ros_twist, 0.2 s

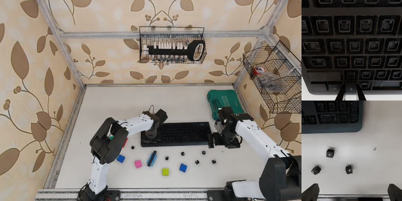R 219 -288 104, -1 0 -100, 0 -100 0, 94. L 289 60 24, 5 1 -100, 3 -100 -1, 14. Camera -123 52 905, 63 1 -78, 0 -100 -1

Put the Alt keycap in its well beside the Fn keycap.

right_twist: {linear: {x: 0.000, y: 0.000, z: 0.000}, angular: {x: 0.00, y: 0.00, z: 0.00}}
right_gripper: {position: 0.094}
left_twist: {linear: {x: 0.001, y: 0.003, z: -0.001}, angular: {x: 0.01, y: 0.00, z: 0.00}}
left_gripper: {position: 0.027}
